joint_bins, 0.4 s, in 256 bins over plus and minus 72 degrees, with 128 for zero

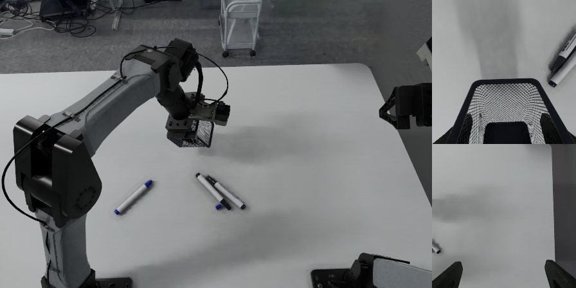R joints -12 76 99 -85 -7 -12, 272 -348 305, 48 2 -88, 2 -100 -1, 92. L joints -28 122 110 -69 17 73, 372 54 114, 0 -32 -95, -97 21 -7, 75. Camera -2 16 698, 49 -2 -87, -4 -100 0

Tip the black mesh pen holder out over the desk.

128 128 128 128 128 128 255 134 122 111 155 148 111 176
